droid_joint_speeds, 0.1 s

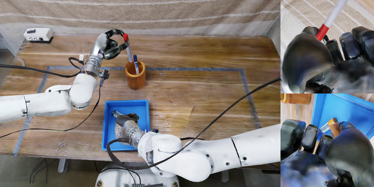R joints 41 -56 -127 -145 -68 -23 40, 389 -29 87, 45 -22 -87, -43 -90 0, 15, tips -6 -147 241, -8 -170 242, 5 -143 145, 30 -140 147, 46 -147 132. L joints -26 42 111 -93 -54 -12 55, 692 -11 273, 45 -86 -24, 88 47 -5, 17, tips -43 152 231, -43 178 230, -22 150 141, 1 149 140, 15 160 128. Camera 159 -76 769, 50 2 -87, 0 -100 -3

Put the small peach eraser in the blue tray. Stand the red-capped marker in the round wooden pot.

[-0.10, 0.06, -0.04, 0.09, -0.10, -0.06, -0.02, 1.00, 0.000, 0.000, 0.000, 0.000, 0.000, 0.000, 0.000, 0.000, 0.000, 0.000, 0.000, 0.000, 0.000, 0.000, 0.000, 0.12, -0.09, 0.01, 0.19, 0.08, -0.13, 0.00, 1.00, 0.000, 0.000, 0.000, 0.000, 0.000, 0.000, 0.000, 0.000, 0.000, 0.000, 0.000, 0.000, 0.000, 0.000, 0.000]
